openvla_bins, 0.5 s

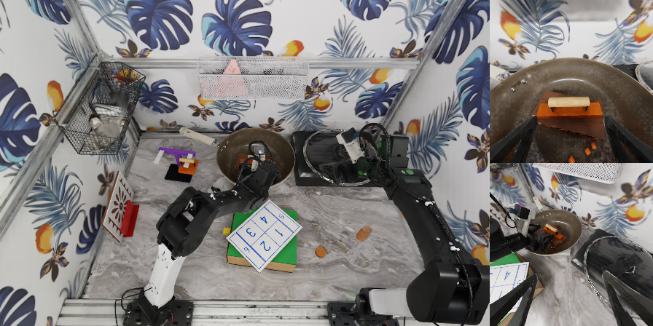R 279 -9 809, -54 -20 82, 78 -48 40, 92. L 48 0 977, 1 -52 85, 100 1 -1, 90. Camera 902, 1 -62 -78

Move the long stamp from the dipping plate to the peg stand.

129 128 127 127 129 128 254 128 128 128 128 128 128 247
